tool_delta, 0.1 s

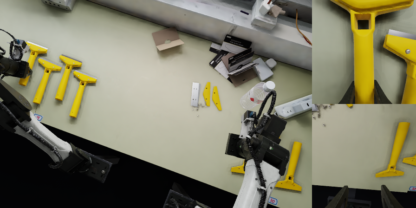R 273 776 33, 4 99 12, 97 -1 -22, 49. L -554 907 351, 4 98 19, 98 -1 -20, 26. Camera 932, 0 97 22, 100 0 0

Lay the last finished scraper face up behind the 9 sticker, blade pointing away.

R500500500500500500501 L496503508499501500474
